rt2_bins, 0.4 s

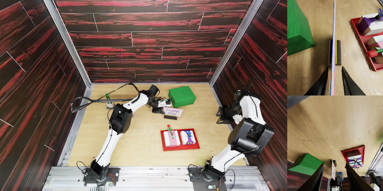R 286 -417 145, 8 24 -97, -94 33 0, 55. L 400 -90 63, -11 -69 -72, -99 16 -1, 35. Camera -123 50 883, 64 1 -77, 0 -100 -1

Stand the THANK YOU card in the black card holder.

0 128 128 128 128 128 128 106 130 149 147 129 129 128 158
